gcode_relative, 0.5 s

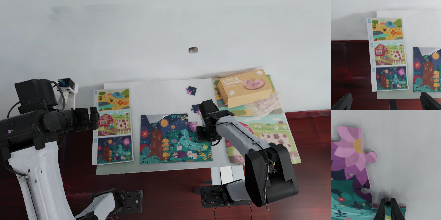R 247 -176 16, -2 1 -100, -2 -100 -1, 9. L 274 279 295, 45 -1 -89, 0 -100 1, 95. Camera 52 23 828, 40 -2 -92, -6 -100 0

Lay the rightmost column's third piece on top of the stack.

T1 G91 G1 X62.0 Y-22.5 Z21.3 A0.0 B-0.2 C-0.1 S0.0
